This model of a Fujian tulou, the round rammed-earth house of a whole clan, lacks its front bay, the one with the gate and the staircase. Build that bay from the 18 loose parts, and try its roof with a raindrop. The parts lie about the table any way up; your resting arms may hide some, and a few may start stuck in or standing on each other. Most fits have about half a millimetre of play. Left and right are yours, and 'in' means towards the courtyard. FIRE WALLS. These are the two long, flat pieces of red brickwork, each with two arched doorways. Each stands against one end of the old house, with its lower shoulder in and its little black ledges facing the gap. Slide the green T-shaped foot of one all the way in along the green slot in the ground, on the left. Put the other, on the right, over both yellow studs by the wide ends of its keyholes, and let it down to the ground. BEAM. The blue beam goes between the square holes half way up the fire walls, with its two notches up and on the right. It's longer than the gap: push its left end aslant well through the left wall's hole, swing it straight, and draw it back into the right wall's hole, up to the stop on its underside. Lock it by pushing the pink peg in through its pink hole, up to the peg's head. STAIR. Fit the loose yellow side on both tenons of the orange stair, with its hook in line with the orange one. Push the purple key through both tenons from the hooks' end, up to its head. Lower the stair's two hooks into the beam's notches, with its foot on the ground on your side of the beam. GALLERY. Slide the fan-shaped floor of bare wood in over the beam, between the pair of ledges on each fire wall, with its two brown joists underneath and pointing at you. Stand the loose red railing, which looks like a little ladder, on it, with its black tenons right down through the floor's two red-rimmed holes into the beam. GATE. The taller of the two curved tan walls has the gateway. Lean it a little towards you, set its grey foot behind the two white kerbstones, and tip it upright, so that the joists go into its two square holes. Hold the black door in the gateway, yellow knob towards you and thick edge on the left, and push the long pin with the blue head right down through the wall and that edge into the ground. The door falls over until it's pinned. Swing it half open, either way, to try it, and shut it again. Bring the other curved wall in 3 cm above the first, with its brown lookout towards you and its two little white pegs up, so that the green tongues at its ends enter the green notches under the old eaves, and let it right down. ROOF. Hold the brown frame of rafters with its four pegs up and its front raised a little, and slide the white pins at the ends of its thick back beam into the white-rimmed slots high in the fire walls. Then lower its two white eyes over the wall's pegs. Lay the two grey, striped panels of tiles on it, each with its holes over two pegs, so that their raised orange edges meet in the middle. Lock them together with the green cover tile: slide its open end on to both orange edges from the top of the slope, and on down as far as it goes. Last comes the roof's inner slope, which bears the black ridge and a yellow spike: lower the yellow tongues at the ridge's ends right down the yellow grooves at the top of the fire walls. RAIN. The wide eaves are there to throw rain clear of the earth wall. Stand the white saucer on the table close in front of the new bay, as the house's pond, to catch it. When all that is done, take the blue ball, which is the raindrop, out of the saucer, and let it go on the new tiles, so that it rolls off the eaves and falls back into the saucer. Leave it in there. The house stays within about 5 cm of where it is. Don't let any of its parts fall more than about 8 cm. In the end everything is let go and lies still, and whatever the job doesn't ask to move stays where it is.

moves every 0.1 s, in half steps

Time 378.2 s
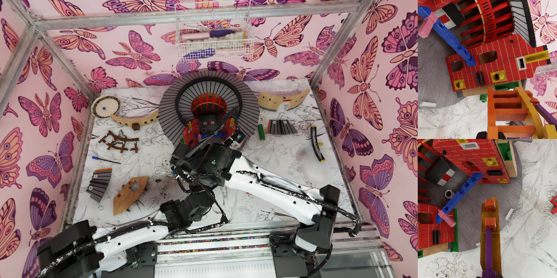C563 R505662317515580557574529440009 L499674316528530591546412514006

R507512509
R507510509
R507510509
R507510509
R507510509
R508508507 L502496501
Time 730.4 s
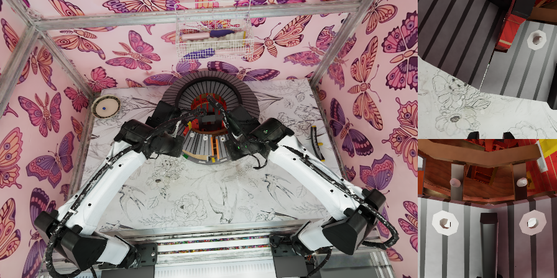C563 R519668326485594530591501542009 L467666328510593534596499474017

R483504523
R484504520
R491502514
R495498507
R499496502
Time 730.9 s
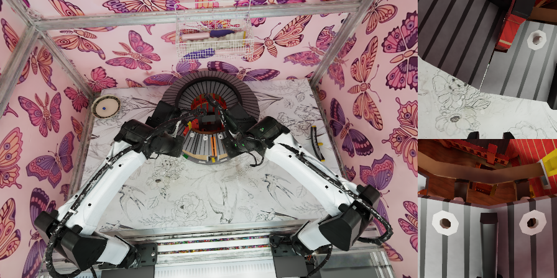C563 R517669329484593532591501542009 L467666328510593534596499474017

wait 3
R499504504
R499508508
R497508507
R496510509501498498492
R496510511
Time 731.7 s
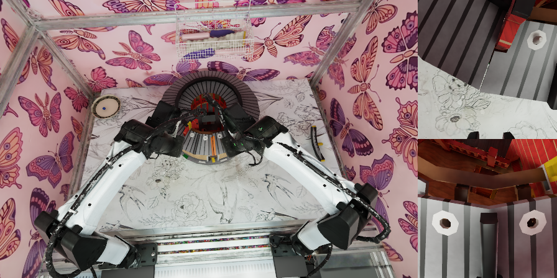C563 R517670330485593532591500542009 L467666328510593534596499474017

R498510512
R498510510
R500508506
R500508504
R503508503
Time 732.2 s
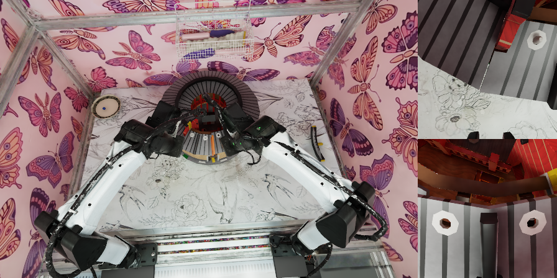C563 R516671331484593533590500543009 L467666328510593534596499474017

R503510503
R504510501
R504510500
R504510500
R504510500
R504510500
R503510499
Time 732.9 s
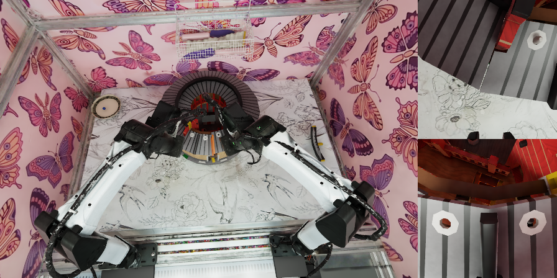C563 R516671332484593533590500543009 L467666328510593534596499474017

R503508497
R501506496
R501504498
hold
hold
hold
R502500501
hold
R502500501500502500492
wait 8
R502500501
hold
R501502503
hold
R501502503
R499504502
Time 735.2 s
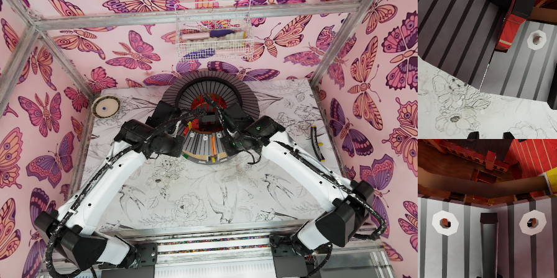C563 R517672331485593533590499543009 L467666328510593534596499474017

R499506502
R499506502
R497508501
R498508499
R498506499
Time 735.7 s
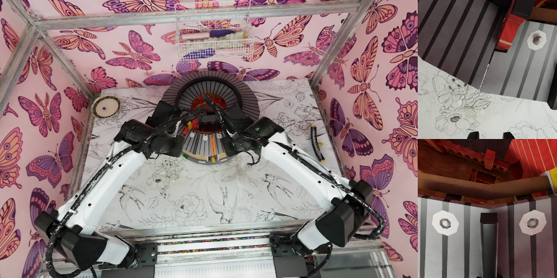C563 R517674332485593533591499542009 L467666328510593534596499474017

hold
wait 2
R498502499
R498506499
R498508499
R498508499502500501492
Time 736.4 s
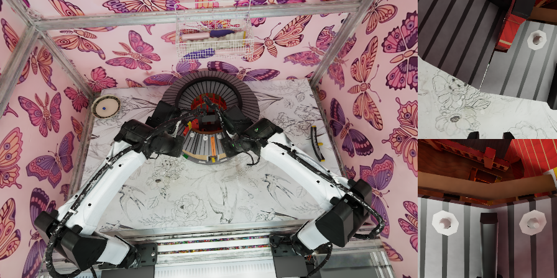C563 R517675332486593533591499542009 L467666328510593534596499474017

R498506499
R500504500
R503506497
R504510495498500499492
R504510495
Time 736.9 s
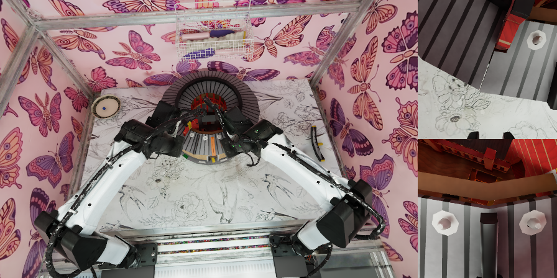C563 R517676332485593534591499542009 L467666328510593534596499474017

R505512493
R505512493
R505512493
R505512493
R503512493495500496492
R502508494497500497492
R501502498498500499492
hold
R502500501
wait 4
R500500500500500500514
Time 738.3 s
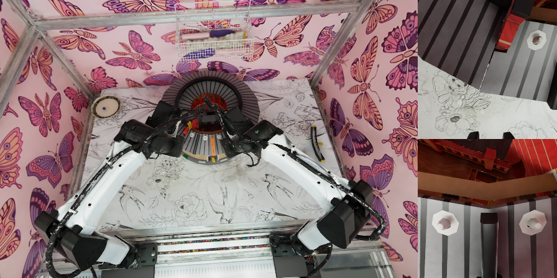C563 R517676332485593534591500542009 L467666328510593534596499474017

R500500500500500500508
R500500500500500500506
R500498500
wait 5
R502490494
R505482491500500500500
R507472488
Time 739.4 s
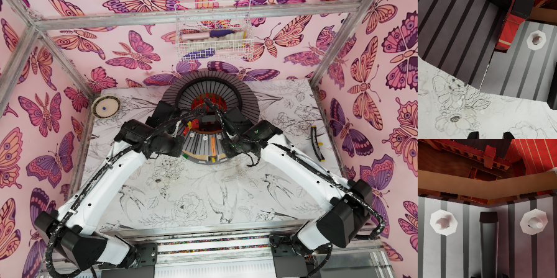C563 R517676331485593533591499542017 L467666328510593534596499474017

R510460485
R508440484
R506426483505500504500
R505436487507500505500
R502454488505500504500
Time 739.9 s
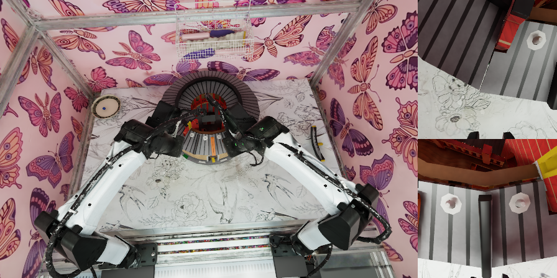C563 R518670329486593533591499542017 L467666328510593534596499474017

R504474491
R500480494
R499478497506498502500
R496478499505498504500
R498478499505500504500
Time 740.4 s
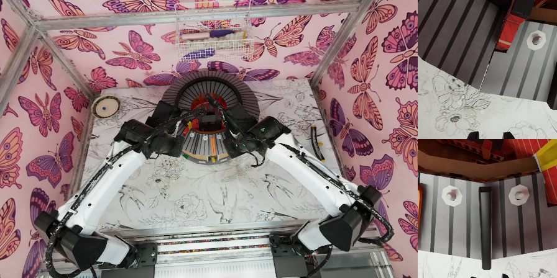C563 R519669328486594532591499542017 L467666328510593534596499474017

R497480501505500504500
R500488500
R500498500
hold
R499504502
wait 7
R510500519513504505500
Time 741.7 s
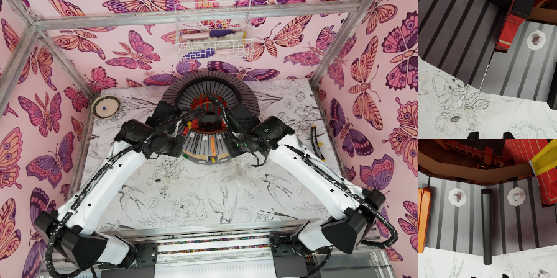C563 R519666329484593534591500542017 L467666328510593534596499474017

R522494538526510510500
R547496545538516512500
R563488554548520516500
R574488553551520517531
R574488553554520516531
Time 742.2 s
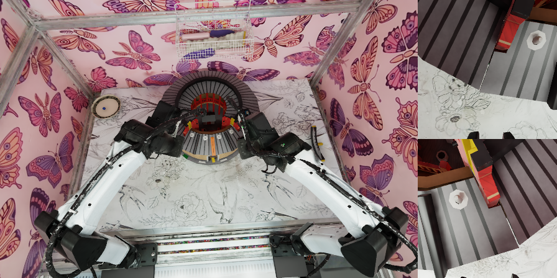C563 R530670333484583553595499531038 L467666328510593534596499474017

R549484546544514512517
R547486545543512512500
R555488546546514513500
R549494535537512510500
R555490536540512508500
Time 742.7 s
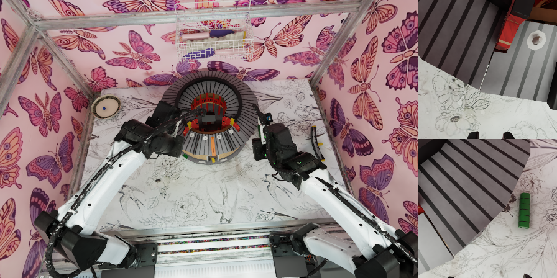C563 R543673337487570570598499519047 L467666328510593534596499474017

R552486543543512510500
R560502540544514508500
R561506542542516507500
R544508548540510508500
R536508552540508508500
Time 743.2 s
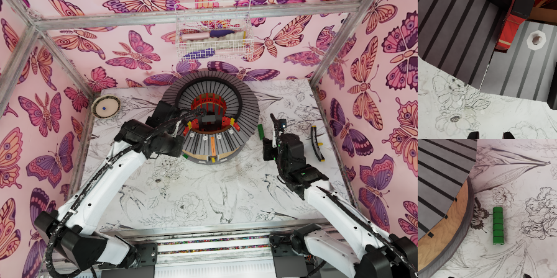C563 R555679342494556582600500508047 L467666328510593534596499474017

R523520558534506506500
R510536559528502504500
R502544558522500504500
R499546555520498503500
R496532545518496503500
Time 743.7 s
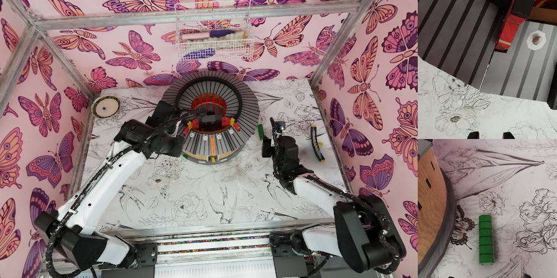C563 R559693351498551586600500503047 L467666328510593534596499474017

R494532538515496501500
R494532532512496502500
R495536526506496500500
R497532520504496500500
R497522518506496500500
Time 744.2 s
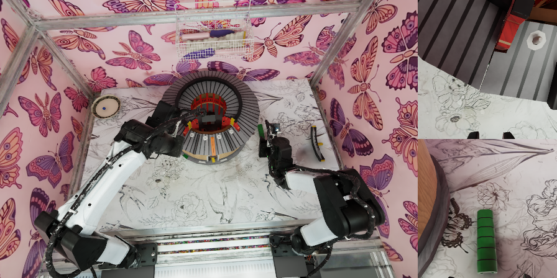C563 R558703354498551586600499503047 L467666328510593534596499474017

R497514518508496501500
R498514516506496502500
R496510516506496502500
R496508516506496502500
R496508516506496502500
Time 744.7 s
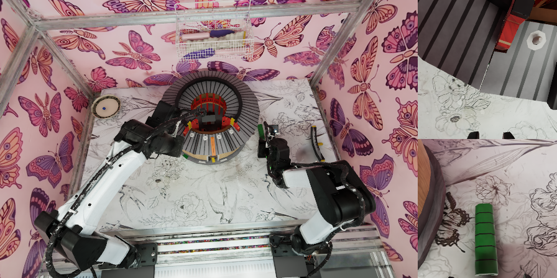C563 R558708355498552585600499503047 L467666328510593534596499474017

R496506516506496502500
R497506514506496502500
R495500513506496500500
R496496511506496500500
R496494511506496500500
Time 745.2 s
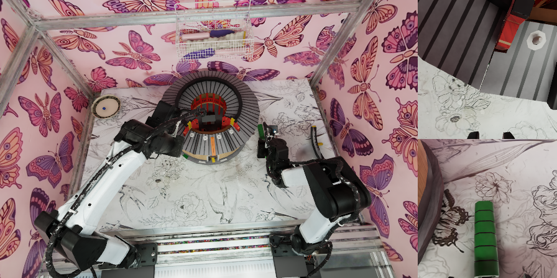C563 R558710356498552585600499503047 L467666328510593534596499474017

R496494511506496500500
R496494509504496501500
R496496509
R497496507
R499498504
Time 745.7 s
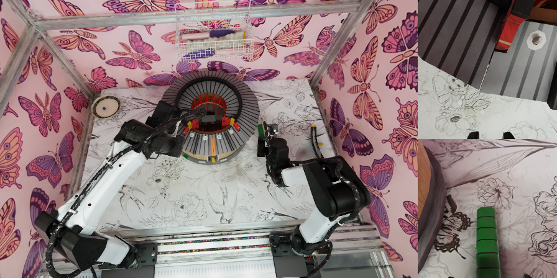C563 R558709357497550586600500504047 L467666328510593534596499474017

hold
hold
hold
hold
hold
R498506510503496499500
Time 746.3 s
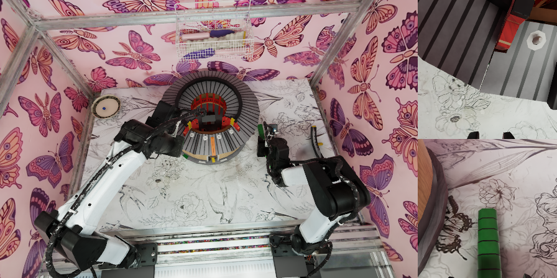C563 R558709357496550587600500505047 L467666328510593534596499474017

R496510522503492499500
R498518533503494499500
R496516539
R495514537
R494512532
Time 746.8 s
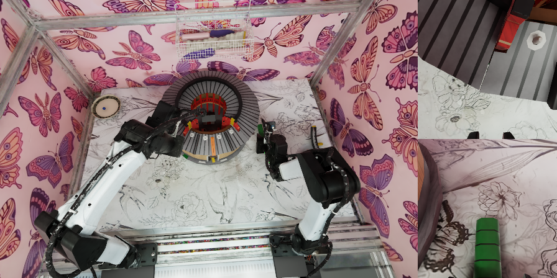C563 R558713364494550586600499507047 L467666328510593534596499474017

R496510526
R498508523
R498506516
R500506513
R498504510
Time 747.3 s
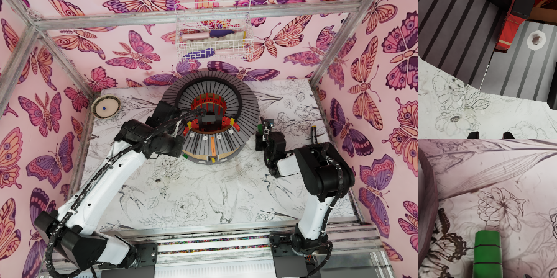C563 R557715367494549587600499507047 L467666328510593534596499474017

R499504508
R498502506
R499502504
hold
hold
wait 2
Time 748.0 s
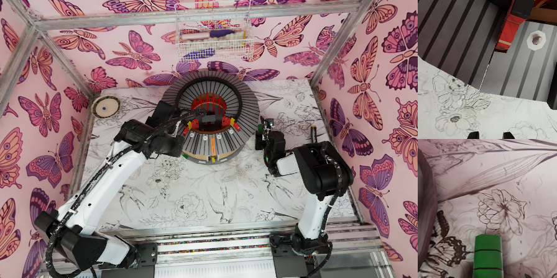C563 R557715368494549587600499507047 L467666328510593534596499474017

R500500500500502500460
R500500500500502500460
R500500500500502500472
R500500500500502500479
R500500500500502500479
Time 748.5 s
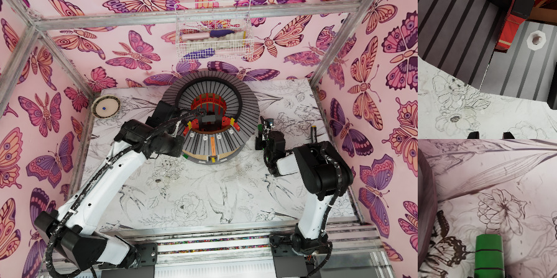C563 R557715368494549587600499508021 L467666328510593534596499474017

R500500500499500502479
R501492498497500501490
R501484498
R499466497
R500448496
R500432500
R499424502
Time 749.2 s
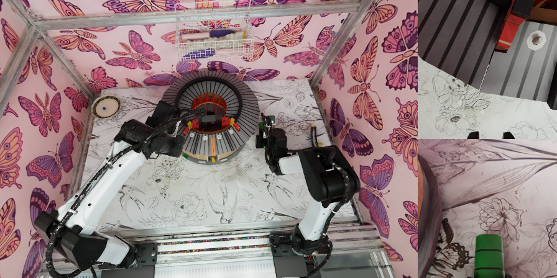C563 R557709368494550587600499508021 L467666328510593534596499474017

R500446500
R500472496
R501492492
R500496494
R501490496
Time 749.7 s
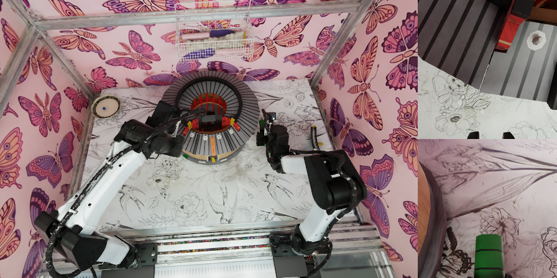C563 R557706368494551586600499508021 L467666328510593534596499474017

R499488497
R501486498
R500484500
R500490500
hold
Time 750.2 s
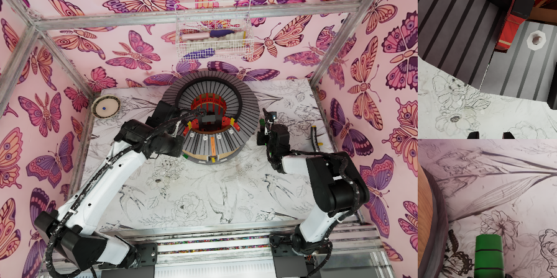C563 R557704368494550586600500508021 L467666328510593534596499474017

hold
hold
R524488509502512501490 L511494506507506488500
R548476520502524501490 L522488515513514477500
R563452530508532501490 L522486515516516468500
R570432537515536499490 L521480512519518467500
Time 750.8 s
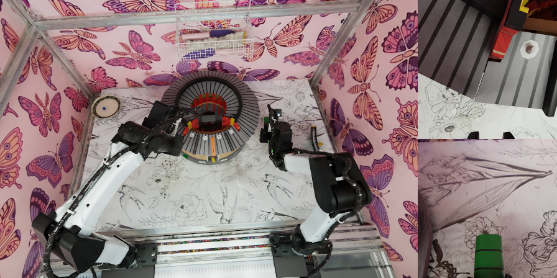C563 R562701371501549587600501498021 L468666329519591536595492471017

R568424536518534498490 L520474510522520465500
R550418525523532496490 L522472510522522463500
R536412518526530493490 L520474510523522462500
R524410511529528492490 L521476508522520463500
R506400507533526493490 L523472507525522462500
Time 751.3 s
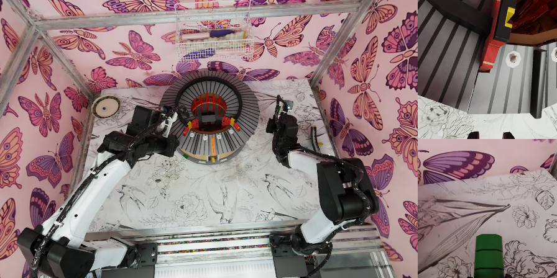C563 R570687375518537591598499481021 L469665331539582542590477462017

R490392505536524494490 L523470507526522460500
R487400501534520496490 L521470508524520464500
R487398495535522498490 L519468507524520464500
R489396489534524500490 L521466506527522463500
R487402489533522502490 L518468503524522464500
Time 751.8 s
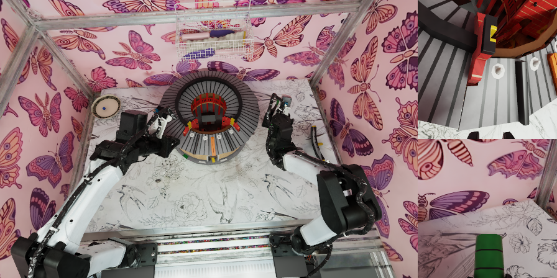C563 R565672373527521594596500472021 L469664332557569545581464453017

R481398482533520504490 L518466503526522465500
R479400477534520506490 L518464503526522465500
R473400471533520508490 L516464502528522466500
R459408472529512509490 L515464501528522466500
R449420472524506511490 L515462499528522466500
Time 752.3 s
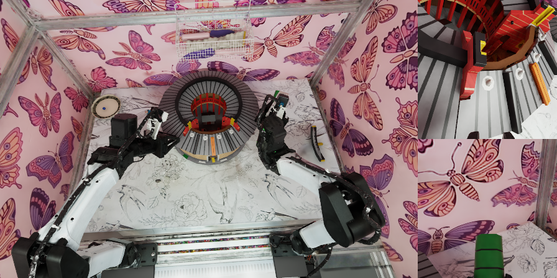C563 R557656369532506594594508467021 L470663334571553546569455444017

R441430474520500510490 L513462499528520466500
R458450482514500507490 L512464496523518472500
R452466486509496505490 L510468495520516475500
R440478488505490504490 L508474495517514477500
R419482487501484503490 L505484493515514476500
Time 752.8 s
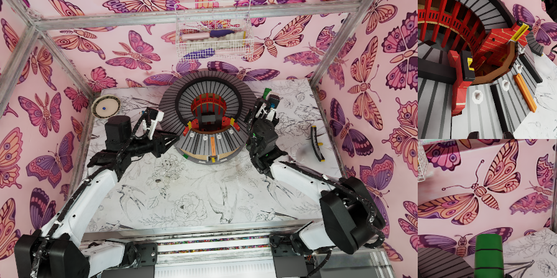C563 R545649365527501596595514474021 L470661334581538545559451436017

R431488489499486502490 L505490493511512481500
R434500488496486500490 L506492496511510483500
R430512487493486497490 L506496496509510482500
R415518481491482495490 L504506495504510482500
R436516489493488495490 L502506494503508486500
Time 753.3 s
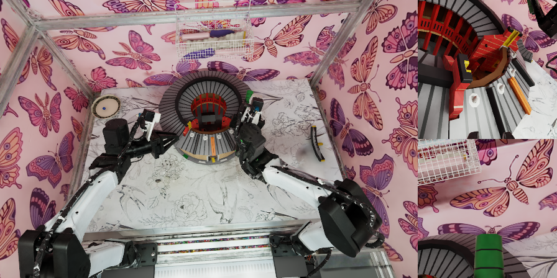C563 R530648361514502599598514486021 L470661335585530544553448433017

R438524488492488493490 L504500495505508487500
R435534486490488492490 L504498495507510486500
R433536485488488491490 L504500495507510486500
R424538480489484489490 L502502494504508489500
R426538476489484489490 L505500491503506493500
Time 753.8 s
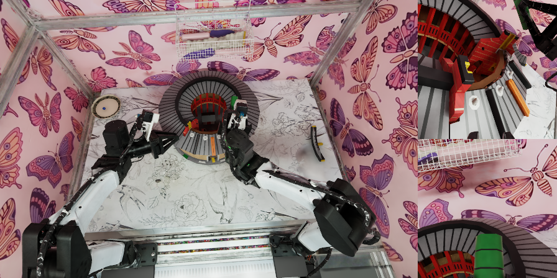C563 R517650357504506600599511496021 L470661335587524543549447431017

R435536480491488490490 L505496491504506495500
R434536477491488490490 L504500491503506497500
R439536479491488490490 L504500491503506497500
R444534479491490490490 L503502493
R453532482493492491490 L501502496
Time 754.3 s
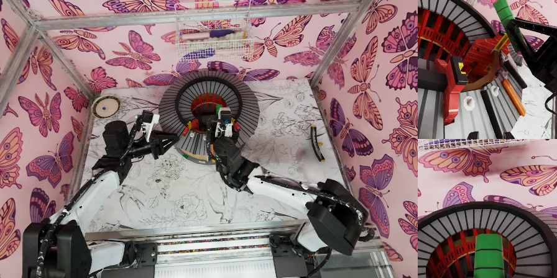C563 R505654351494510599600507505021 L470661334588522541546447429017

R464534489493494491490
R473538492493498489490
R479538494493498489490
R481536495495500490490
R482532496495500490490
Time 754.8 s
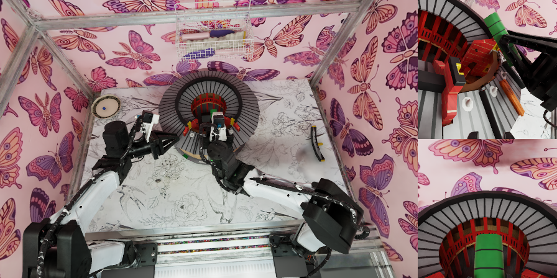C563 R501657349491513599600504509021 L470661334589522541546447429017

R484532496495500490490
R484532496495500490490
R484532496495500490490
R488528498497500490490
R492524499496502492490
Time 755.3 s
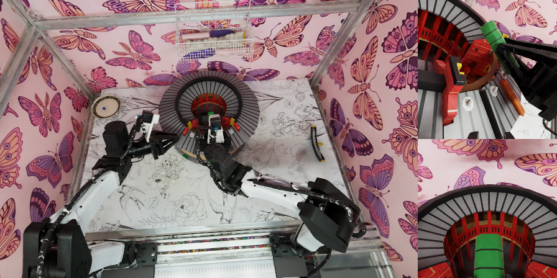C563 R500660348490514598599503510021 L470661334589522541546447429017

R494520500498502493490
R494520500498502493490
R494520500498502493490
R495520502498502493490
R495516502498502495490
R497506501
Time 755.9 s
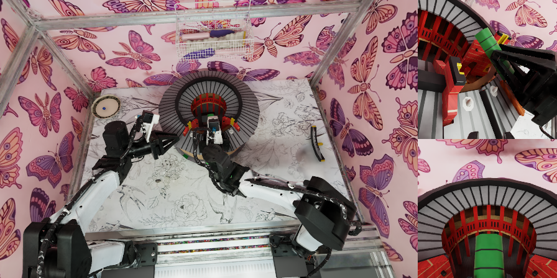C563 R499663348491516598600500509021 L470661334589522541546447428017

hold
R499496502
R500498500
hold
hold
hold
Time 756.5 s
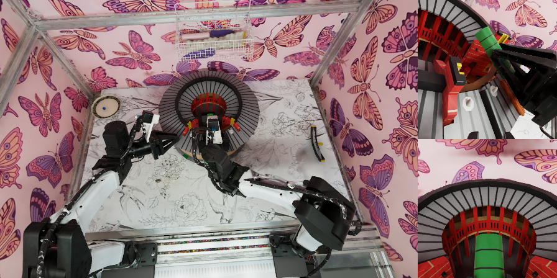C563 R499662348491516598600500509021 L470661334589522541546447428017

hold
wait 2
R503498503
R505498504504500501490
R505500504
R507500505
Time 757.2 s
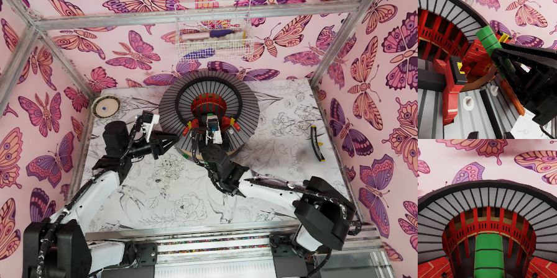C563 R499662348491515598600500509021 L470661334589522541546447429017

R505508504
R505516504
R505520504
R505522504
R504522501
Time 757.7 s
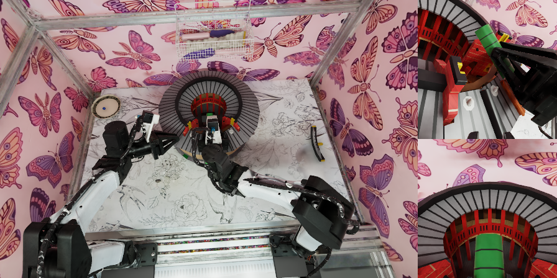C563 R498662348491514599600500509021 L470661334589522541546447429017

R504520500
R506520500
R506520500
R506520502
R506520502
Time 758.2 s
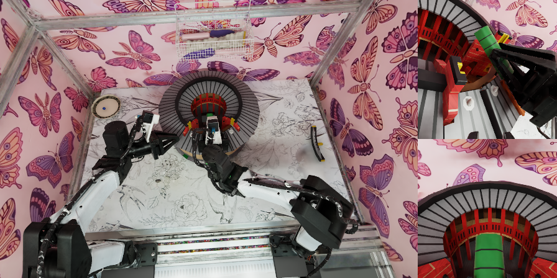C563 R498663348491514599600501509021 L470661334589522541546447429017

R504518501
R503514503
R503514503
R503516503
R503512503
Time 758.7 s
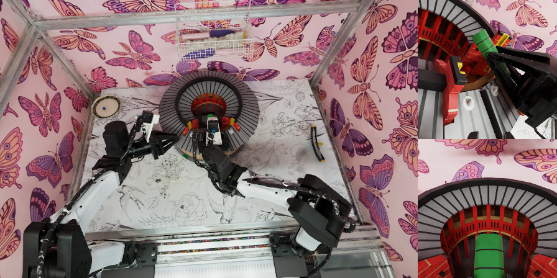C563 R499664348492514599600500509021 L470661334589522541546447429017

R501508503
R501506503
R502506501
R502506501
R502506501
R500504500
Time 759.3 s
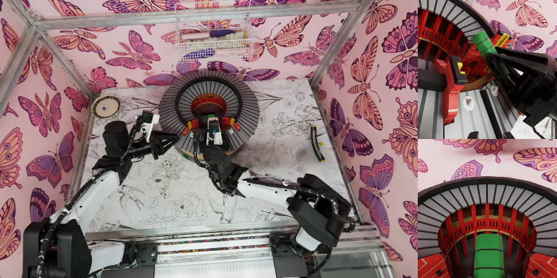C563 R499665349492514599600500508021 L470661334589522541546447429017

hold
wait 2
R497502501
hold
R496502499
R496502494
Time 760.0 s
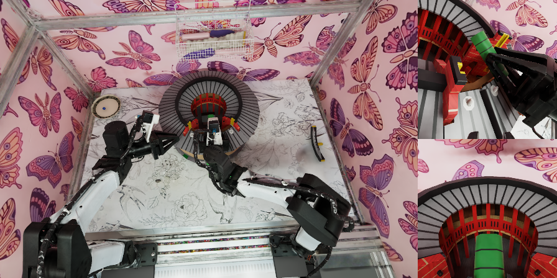C563 R499665349491514599600501509021 L470661334589522541546447429017

R496502494
R496502492
R500504494
R498504493
R499504491
R498504489
R499506487
R499506485
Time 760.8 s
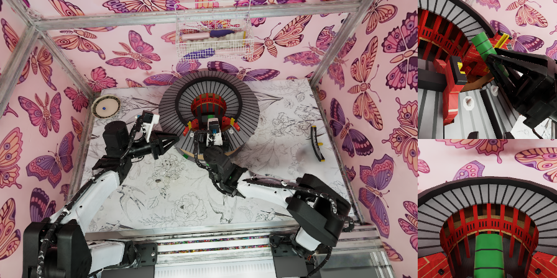C563 R499665348491513599600501509021 L470661334589522541546447429017

R501506485
R502506484
R502508484
R503508482
R503506486
